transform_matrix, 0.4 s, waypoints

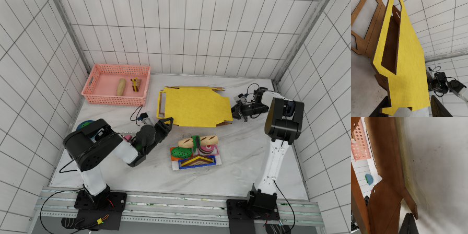R 445 -242 32, 12 81 -58, -10 -57 -82, 0. L 337 49 101, 84 -49 -22, 2 -38 92, 56. Camera -145 0 856, 56 3 -83, 5 -100 1
right matrix: 0.988 -0.102 0.116 0.445 -0.154 -0.567 0.809 -0.242 -0.017 -0.817 -0.576 0.032; gripper: 0.000
left matrix: 0.538 0.016 0.843 0.337 0.783 -0.380 -0.492 0.049 0.313 0.925 -0.217 0.101; gripper: 0.056

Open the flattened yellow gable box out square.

right matrix: 0.985 -0.094 0.145 0.452 -0.173 -0.573 0.801 -0.240 0.008 -0.814 -0.580 0.023
left gripper: 0.055
